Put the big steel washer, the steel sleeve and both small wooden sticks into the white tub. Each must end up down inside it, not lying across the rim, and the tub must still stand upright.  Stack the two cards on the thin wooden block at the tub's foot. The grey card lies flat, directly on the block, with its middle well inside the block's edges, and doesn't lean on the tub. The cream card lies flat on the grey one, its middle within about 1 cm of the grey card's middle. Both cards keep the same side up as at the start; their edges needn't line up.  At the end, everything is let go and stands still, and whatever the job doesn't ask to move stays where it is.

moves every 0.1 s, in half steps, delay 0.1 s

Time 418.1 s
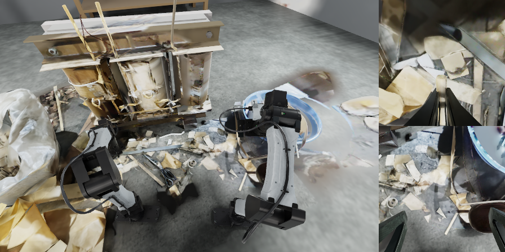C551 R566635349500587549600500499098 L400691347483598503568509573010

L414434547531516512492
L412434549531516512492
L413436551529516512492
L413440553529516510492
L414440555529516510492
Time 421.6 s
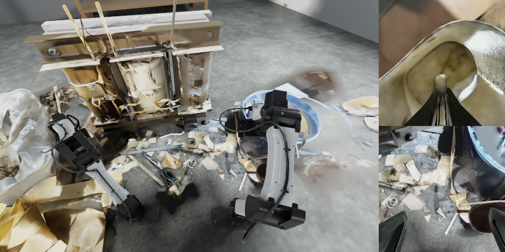C551 R566635349500587549600500499098 L344697376486596523578497563009

L492500518507500503492
L492500520507500503492
L494500522507500503492
L494498522507500503492
L494496522509500504492
L494496520509500504492
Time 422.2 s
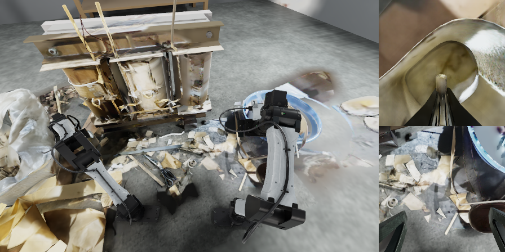C551 R566635349500587549600500499098 L344698376486596522578497563009

L494496518507500503492
L497496515506500501492
L498496511
L498494511
L500492508
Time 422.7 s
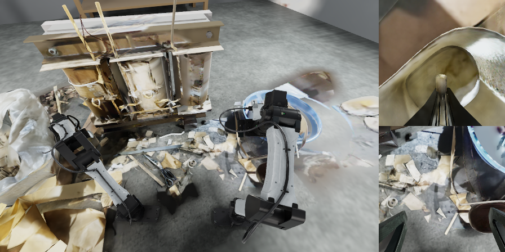C551 R566635349500587549600500499098 L343698377484596524577497563009

L500492508
L502494508
L501494506
L503498503
hold
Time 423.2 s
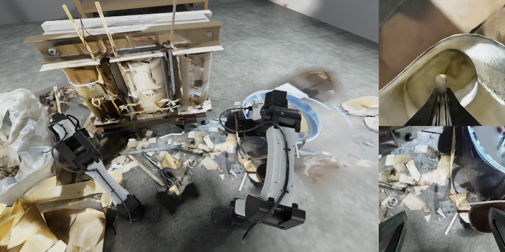C551 R566635349500587549600500499098 L343697377484595525577496563009

hold
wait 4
L502500498498500500520
L502500498498500500520
L500500498498500500515
hold
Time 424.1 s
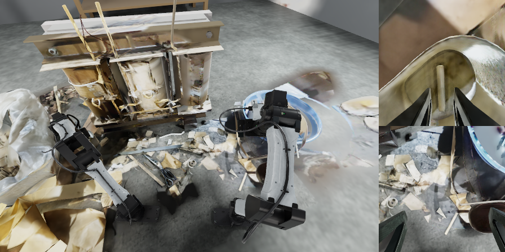C551 R566635349500587549600500499098 L343697378484595526578496563028

hold
L501504496
L503476495500500502500
L503446497505500503500
L507420494509500504500
L512400491513502505500
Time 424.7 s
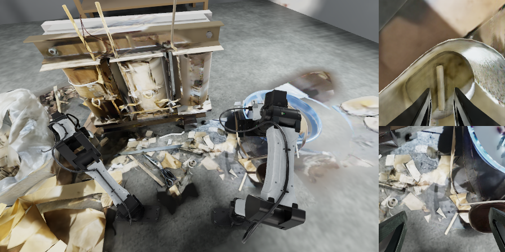C551 R566635349500587549600500499098 L343696378484595526578496563028

L526396476516504507500
L531386465519504510500
L546398449517508513500
L550416446517510515500
L553440444515512513510
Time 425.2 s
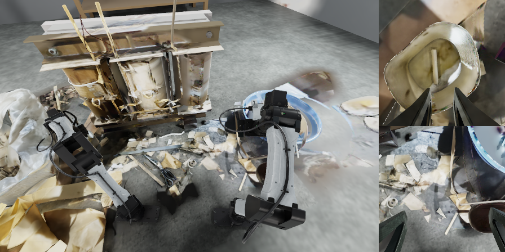C551 R566635349500587549600500499098 L350684373484594530579494561028

L550452445515512513510
L553456450515512513515
L558458453515512513510
L561460459515512513514
L565464462513512514509
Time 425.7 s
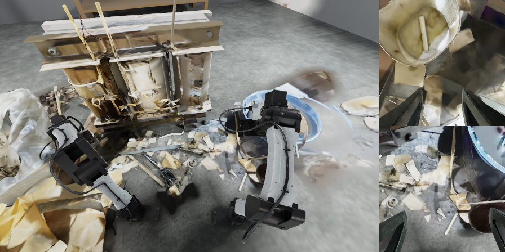C551 R566635349500587549600500499098 L364681362485593533583494556049

L568470465509510512515
L571474467507510513510
L575480470504508511515
L576486465502506508510
L553486472502502508505
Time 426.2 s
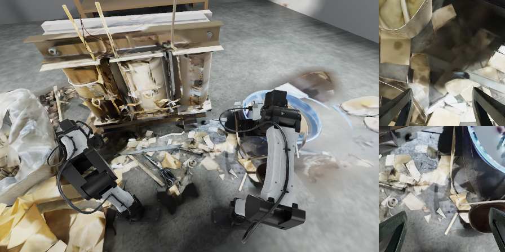C551 R566635349500587549600500499098 L380679354485593535586495550072

L556490474501500506500
L565494470499498504500
L581498467497498503500
L585494468497498503500
L585498466497496503500
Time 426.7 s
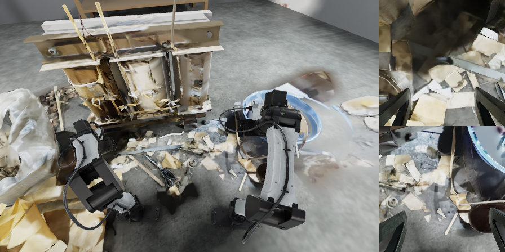C551 R566635349500587549600500499098 L394679352486593535589496546075

L584502464494494501500
L582506464492492502500
L580504465492490500500
L578508465492490500500
L576508463492488500500
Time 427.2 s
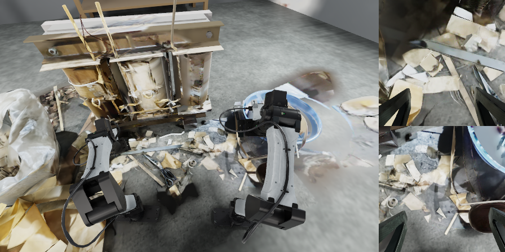C551 R566635349500587549600500499098 L412679350488594532590497543075

L576508463490488502500
L575508466490486502500
L572504473492486502500
L569502477492484502500
L567502480492484502500
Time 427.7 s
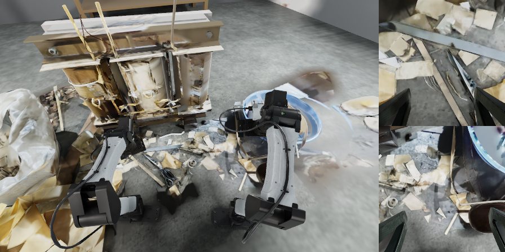C551 R566635349500587549600500499098 L431680350490596528591497542075

L568502482492484502500
L567502486492482502500
L565500488492482502500
L565500490492482500500
L565500490492482500500
